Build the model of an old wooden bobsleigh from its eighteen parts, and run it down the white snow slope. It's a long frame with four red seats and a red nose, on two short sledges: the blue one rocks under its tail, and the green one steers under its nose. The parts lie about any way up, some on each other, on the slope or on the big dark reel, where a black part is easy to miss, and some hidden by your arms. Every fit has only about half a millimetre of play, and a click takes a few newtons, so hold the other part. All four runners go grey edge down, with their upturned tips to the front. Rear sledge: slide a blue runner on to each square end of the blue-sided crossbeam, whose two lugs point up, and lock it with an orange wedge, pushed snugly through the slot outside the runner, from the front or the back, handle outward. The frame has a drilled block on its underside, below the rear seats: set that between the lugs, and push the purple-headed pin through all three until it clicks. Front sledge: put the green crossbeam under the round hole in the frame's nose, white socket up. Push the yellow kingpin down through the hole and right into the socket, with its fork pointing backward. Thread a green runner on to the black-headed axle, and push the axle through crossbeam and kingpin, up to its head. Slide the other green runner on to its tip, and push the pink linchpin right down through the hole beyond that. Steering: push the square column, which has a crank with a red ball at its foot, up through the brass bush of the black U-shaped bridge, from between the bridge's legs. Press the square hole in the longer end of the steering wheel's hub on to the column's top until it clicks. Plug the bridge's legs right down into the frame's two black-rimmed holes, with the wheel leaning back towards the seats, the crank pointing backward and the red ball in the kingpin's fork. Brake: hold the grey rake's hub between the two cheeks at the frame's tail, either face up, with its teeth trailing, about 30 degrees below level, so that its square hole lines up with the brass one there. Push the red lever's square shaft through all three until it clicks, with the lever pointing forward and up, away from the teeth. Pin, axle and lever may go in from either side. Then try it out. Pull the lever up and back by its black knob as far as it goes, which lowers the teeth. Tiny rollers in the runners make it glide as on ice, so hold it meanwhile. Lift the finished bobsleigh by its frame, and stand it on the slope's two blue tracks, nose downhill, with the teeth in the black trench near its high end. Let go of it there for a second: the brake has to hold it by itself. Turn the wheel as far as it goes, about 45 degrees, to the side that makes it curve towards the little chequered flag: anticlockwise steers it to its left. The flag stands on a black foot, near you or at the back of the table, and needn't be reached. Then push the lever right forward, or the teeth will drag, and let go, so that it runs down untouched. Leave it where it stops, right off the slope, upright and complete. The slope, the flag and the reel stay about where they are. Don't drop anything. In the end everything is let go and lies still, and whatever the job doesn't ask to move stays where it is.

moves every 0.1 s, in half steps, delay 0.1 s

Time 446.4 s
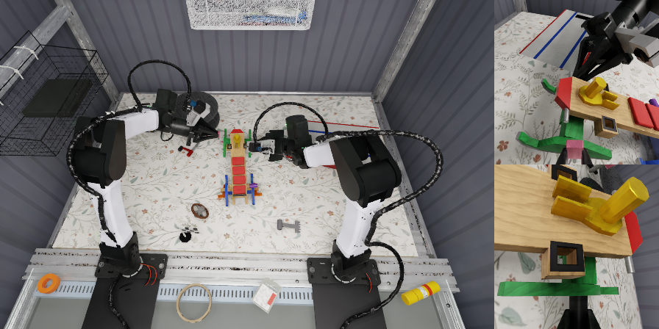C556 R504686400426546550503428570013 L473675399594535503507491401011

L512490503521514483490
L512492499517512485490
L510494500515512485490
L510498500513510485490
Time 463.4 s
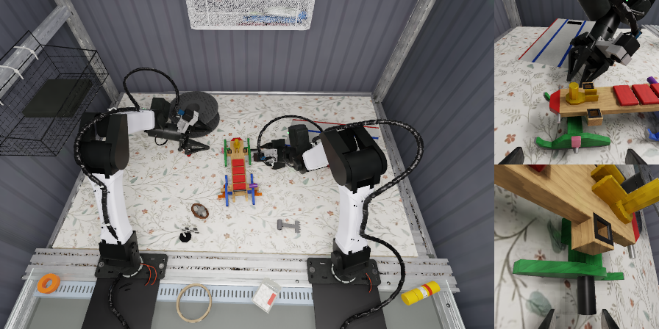C556 R507701400425548545498430571035 L466681400596526498498500400078

R541450482484518503500 L478482509495490514500
R531462487474526503500 L479474513493488518500
R534472488466534504500 L479464517493486522500
R538476490464540504500 L479452521495484522500
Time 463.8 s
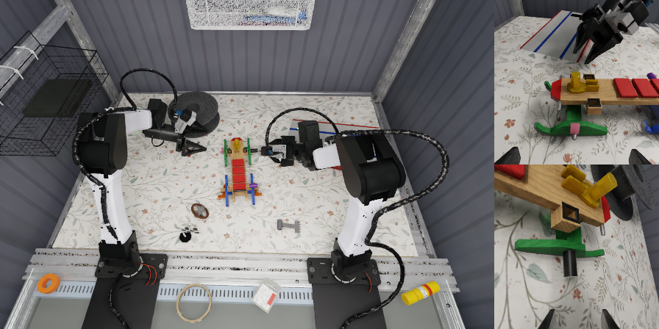C556 R515693398430552549505436576035 L463682400595531500502493400083

R542474494466544506500 L477448521497482522500
R544474498468546505500 L475452521497480522500
R546474500470548505500 L473460521495480524500
R546478500470550507500 L473466523493478524500
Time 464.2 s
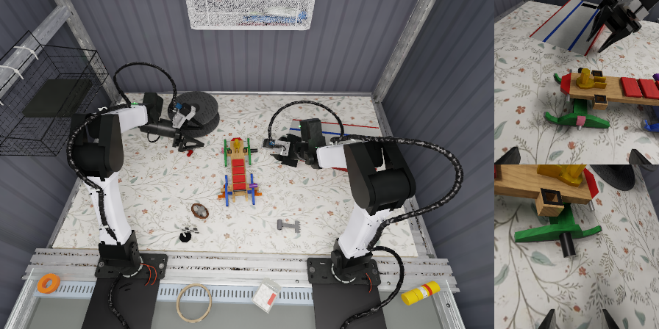C556 R519692397438560552520448583035 L460679402592538504509490401083

R546476500474550507500 L473468523495478524500
R548476500476552507500 L471470523495478522500
R550476500478552507500 L469468525497476522500
R550478500480552507500 L465470526497476522500
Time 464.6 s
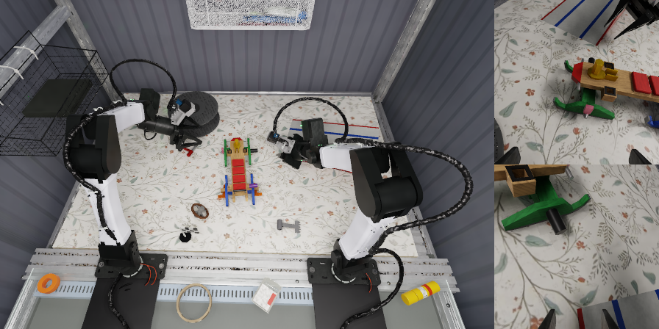C556 R526692395452569555543464583035 L457680404587548510520484403083

R552480498482554507500 L465470526499474522500
R554480496484554505500 L465470528499474522500
R556480493484556505500 L463468530499472522500
R556482491486556505500 L461470530501472522500
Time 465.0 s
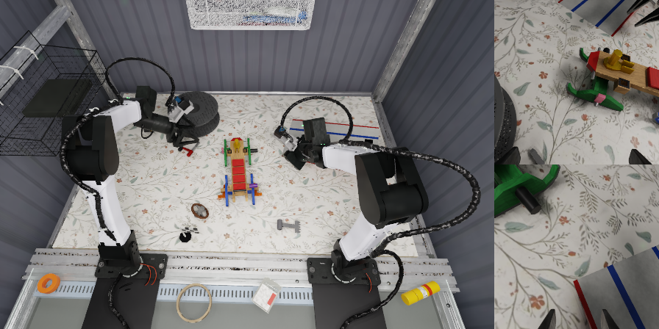C556 R532692394463574556561473575035 L453680406582555515530480407083

R558484489486556507500 L459468532501470522500
R557484487490556506500 L459466534503470520500
R557484485490558504500 L459466534505470520500
R557486481492558504500 L456468536507468520500
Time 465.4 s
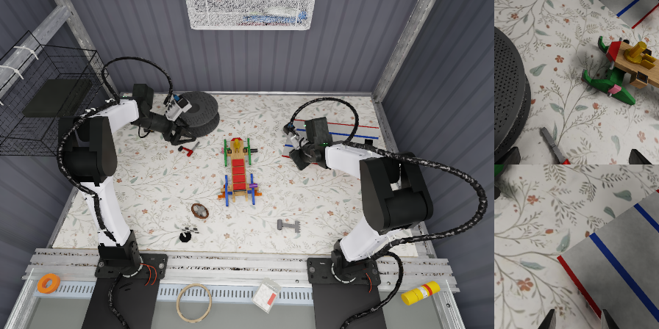C556 R540693392477579557579481559035 L449682407575563520543477413083

R557490477492558504500 L456468538507468520500
R557490475494558504500 L454468536507466520500
R559492473496558502500 L452470534507466520500
R561494469496558502500 L450470534507464520500
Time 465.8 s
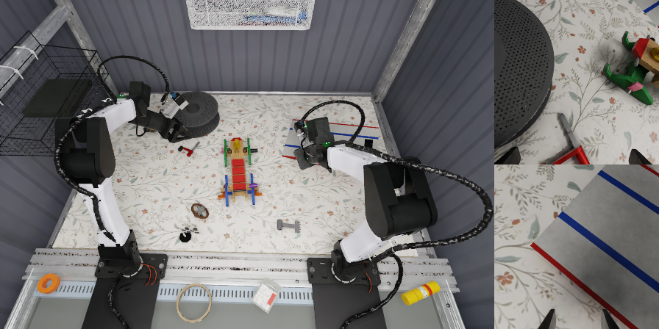C556 R547692389493582557593485533035 L443683411566570528557478421083

R563494467498558502500 L450470534507464518500
R562492465500558500500 L447472532507464518500
R564490465502560500500 L447472530507462518500
R564490465504560498500 L445472531509462518500
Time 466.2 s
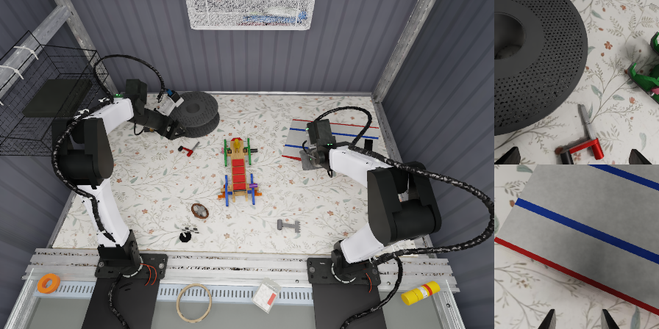C556 R555692385508583555599486507035 L437683414556575534569480431083

R564490463506560498500 L443470531511460518500
R566490461508560498500 L441468533511460516500
R566490459510560496500 L441466533511458516500
R566488459512560495500 L439464533513458515500
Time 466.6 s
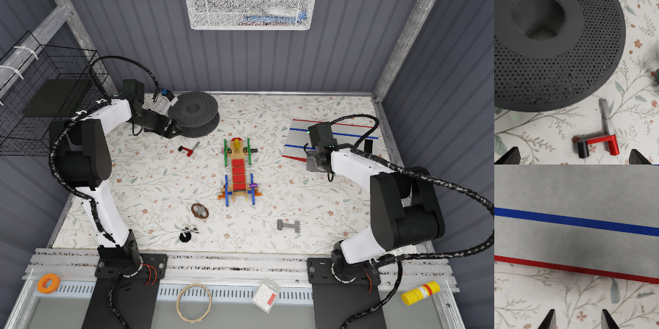C556 R562692381522583551597486480035 L431685416545580540581482444083

R566488457514560493500 L439464531515458515500
R566486457516560491500 L437464531515456515500
R566486455518558491500 L435464533517456515500
R566486455520558489500 L433464533517456515500
